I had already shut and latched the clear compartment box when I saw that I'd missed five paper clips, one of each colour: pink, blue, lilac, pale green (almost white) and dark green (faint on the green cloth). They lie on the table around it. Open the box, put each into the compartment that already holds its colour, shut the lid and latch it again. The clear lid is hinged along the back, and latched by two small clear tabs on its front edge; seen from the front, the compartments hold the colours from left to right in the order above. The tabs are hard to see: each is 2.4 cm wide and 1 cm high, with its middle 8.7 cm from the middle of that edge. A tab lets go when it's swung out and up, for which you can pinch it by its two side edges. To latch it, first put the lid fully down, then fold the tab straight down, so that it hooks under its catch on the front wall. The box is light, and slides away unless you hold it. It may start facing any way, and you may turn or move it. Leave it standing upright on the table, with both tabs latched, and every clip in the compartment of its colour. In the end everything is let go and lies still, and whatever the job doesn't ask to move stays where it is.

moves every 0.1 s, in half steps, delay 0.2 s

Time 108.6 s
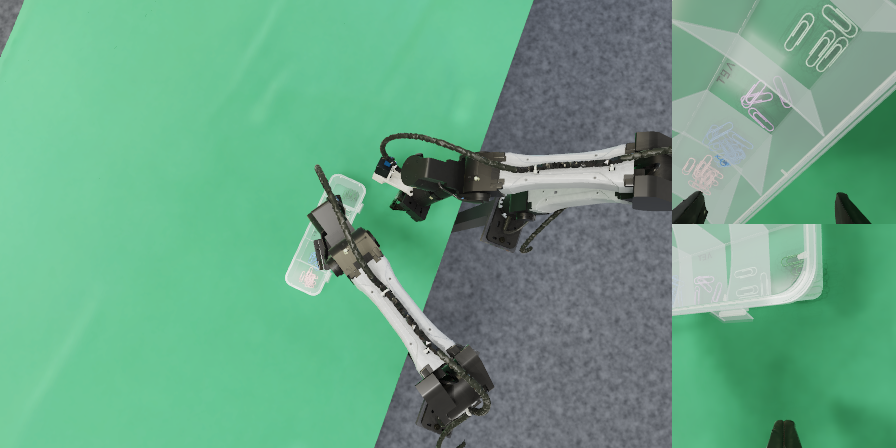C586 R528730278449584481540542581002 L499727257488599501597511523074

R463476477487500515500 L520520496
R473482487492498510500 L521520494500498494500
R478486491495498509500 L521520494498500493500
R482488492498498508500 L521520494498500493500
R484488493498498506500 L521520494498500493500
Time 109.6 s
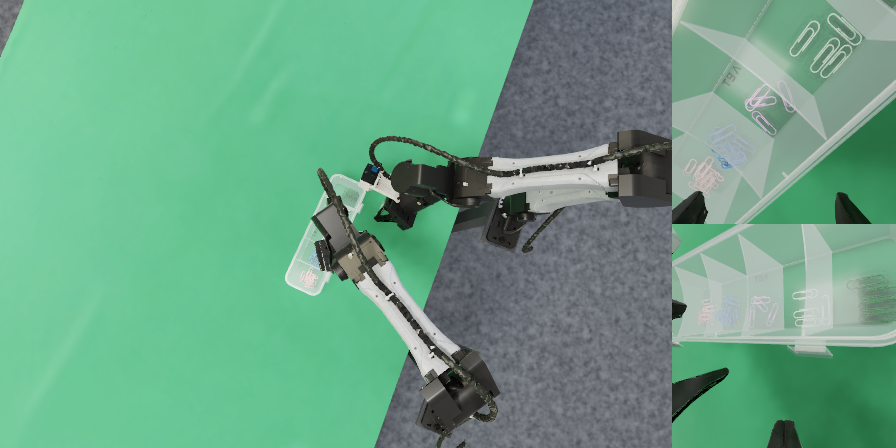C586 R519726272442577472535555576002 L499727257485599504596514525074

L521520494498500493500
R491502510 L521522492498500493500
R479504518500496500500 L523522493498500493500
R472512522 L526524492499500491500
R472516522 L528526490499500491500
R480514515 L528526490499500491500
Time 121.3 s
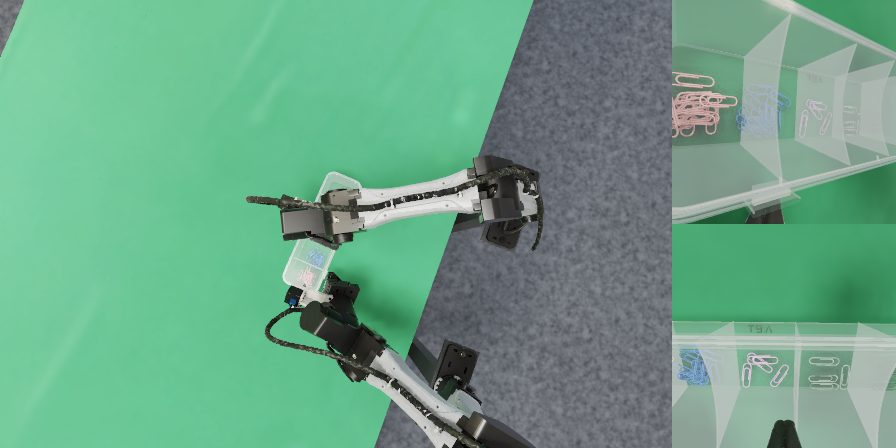C586 R494728269490599503537500593002 L494730243480576562528444578002

R503462499497500484500 L581456465460498500540
R500442500499500491500 L588482455447496493533
R529438507497500503509 L578508448445492488519
R549446512493502515509 L567522442450490486500
R570458517491502529519 L550532443459490483500
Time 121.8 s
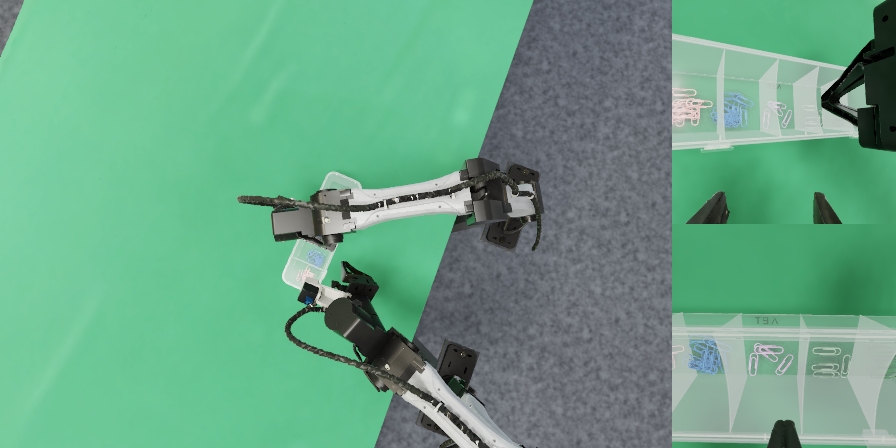C586 R493724268496600502537500593003 L499711244469576557538455581050

R560446517486504550514 L540536448470490482500
R519444513486504554507 L535532457476492482500
R505448512485504558514 L535528463483496482500
R494460513486504556514 L536526468485496482500
R510470514488504549508 L535524471485498482500
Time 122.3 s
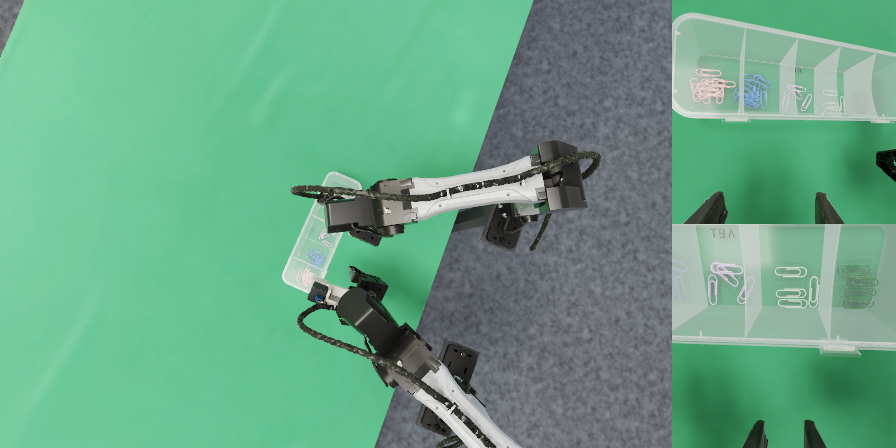C586 R514721271488599498537506593026 L502712241467582546536466587052

R493462508491502541500 L532522473486498485500
R479456506491502541514 L526520477490498486500
R481460506492502537514 L521514482491498489500
R492466510492502531508 L514510488494500494500
R492462510493502529500 L509508492496500494500
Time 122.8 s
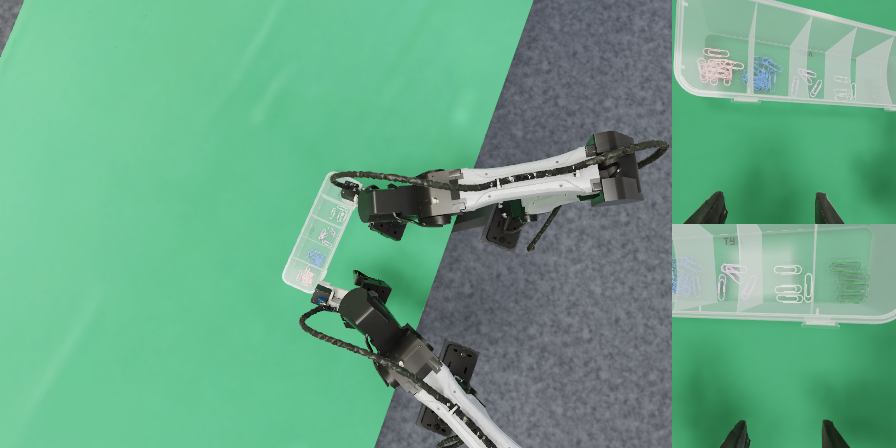C586 R520721272471596494537517592043 L505713239470586542534468589052

R487462508493502529500 L503504497
R485466506496502526500
R485466506496502524500
R485464506496502524500
R489466507496502526500
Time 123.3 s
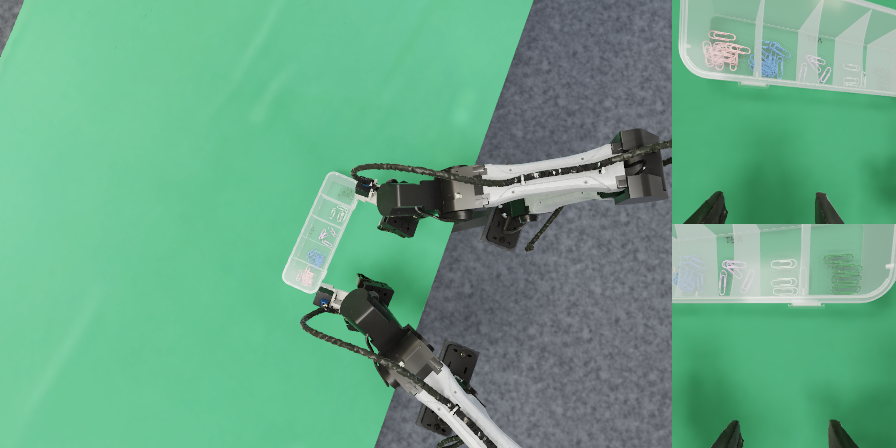C586 R524721273463592491536523590050 L507715237473588539532470590052

R485466506494502523500
R479466506496502520500
R473466506496502518500
R473468506497502516500
R475468506497502516500
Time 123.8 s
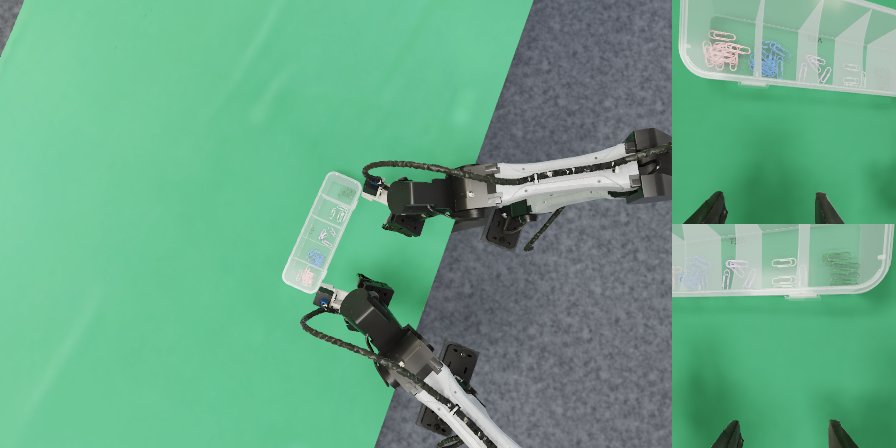C586 R526721273458590490535526590050 L507715237473588539532470590052

R475468505498502514500
R478470503499500515500
R483474501499500510500
R485478499499500508500
R489486501
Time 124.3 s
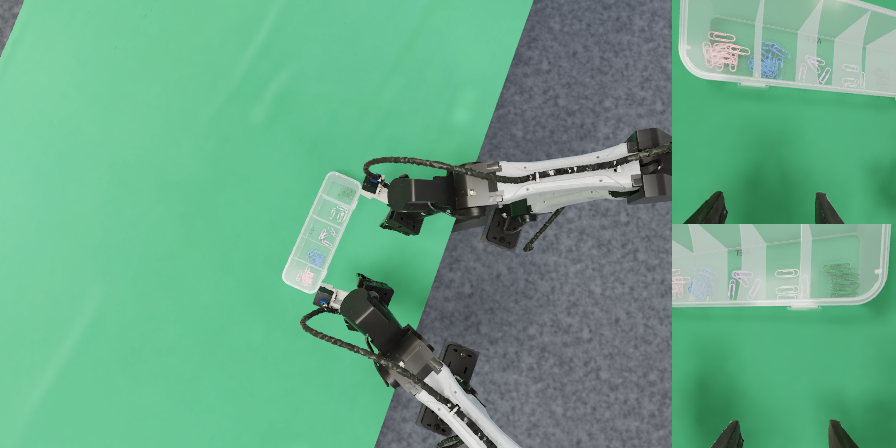C586 R524719274455589489535528589050 L507715237473588539532470590052

R496494501
hold
hold
hold
hold
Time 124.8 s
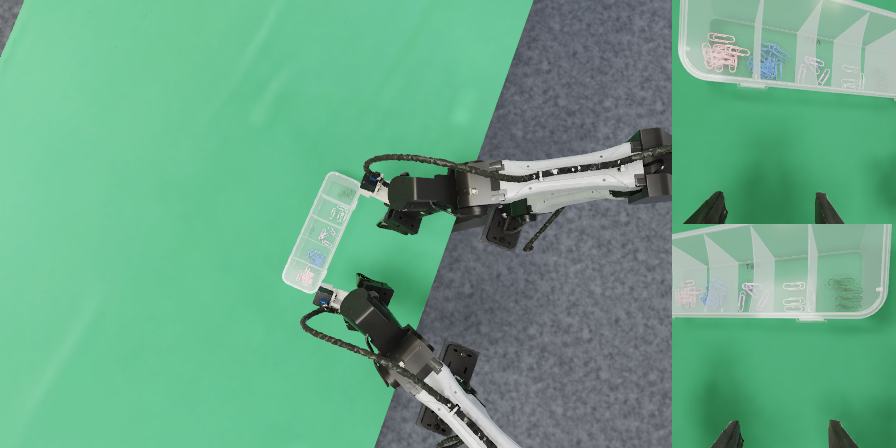C586 R522717274452587489534530589050 L507714237472588539532470590052

hold
hold
hold
hold
hold
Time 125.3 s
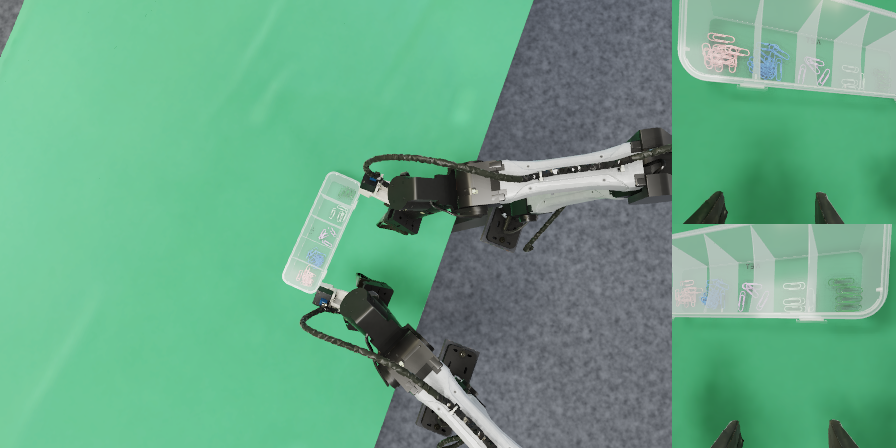C586 R522717274452587489534530589050 L507715237472588539532470590052

hold
hold
hold
hold
hold
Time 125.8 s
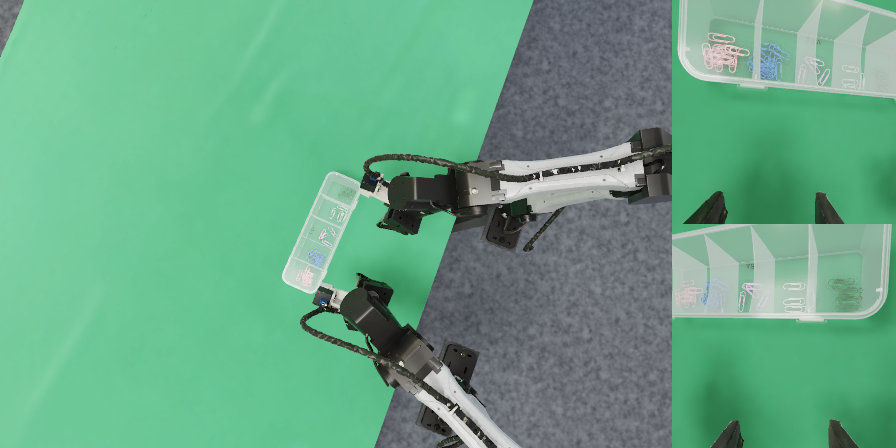C586 R522717274452587489534530589050 L507715237472588539532470590052

done
